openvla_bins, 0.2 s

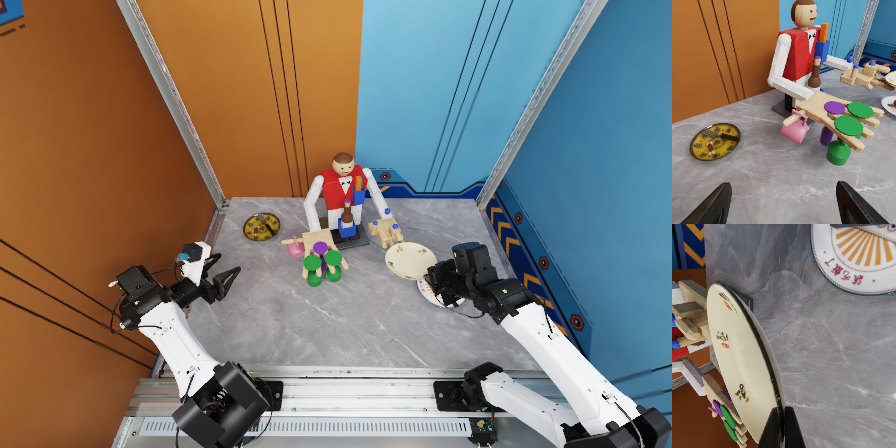R 256 148 765, -30 4 95, 31 95 6, 5. L -279 102 702, 55 -46 70, 82 44 -37, 71. Camera 885, -1 -64 -77

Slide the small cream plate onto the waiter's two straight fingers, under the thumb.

127 125 131 128 128 128 0 128 128 128 128 128 128 192
